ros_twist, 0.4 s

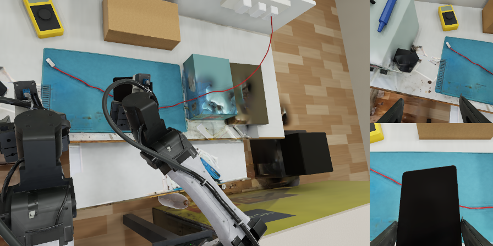R 471 14 113, 63 0 -78, 0 -100 0, 78. L 415 240 197, 67 13 -73, 18 -98 -1, 68. Camera 298 209 782, 16 -47 -87, -9 -88 46

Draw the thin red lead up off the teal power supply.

right_twist: {linear: {x: 0.000, y: -0.001, z: 0.000}, angular: {x: 0.00, y: -0.01, z: 0.00}}
right_gripper: {position: 0.037}
left_twist: {linear: {x: 0.000, y: 0.000, z: 0.000}, angular: {x: 0.00, y: 0.00, z: 0.00}}
left_gripper: {position: 0.069}
